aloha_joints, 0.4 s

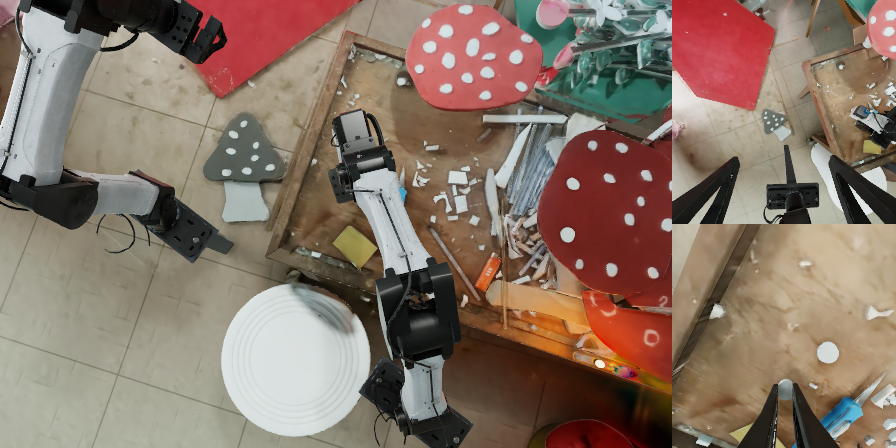R joints 51 126 95 -51 -1 -4, 280 41 31, 8 12 -99, 82 -58 0, 16. L joints 12 77 97 -84 7 11, 275 349 309, 44 -2 -90, -1 -100 2, 94. Camera 72 -66 1010, 12 9 -99, 60 -80 0
[0.216, 1.349, 1.690, -1.469, 0.122, 0.192, 1.00, 0.892, 2.194, 1.655, -0.895, -0.011, -0.067, 0.17]

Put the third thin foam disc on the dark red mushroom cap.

[0.216, 1.349, 1.690, -1.469, 0.122, 0.192, 1.00, 0.887, 2.161, 1.666, -0.912, -0.009, -0.064, 0.09]
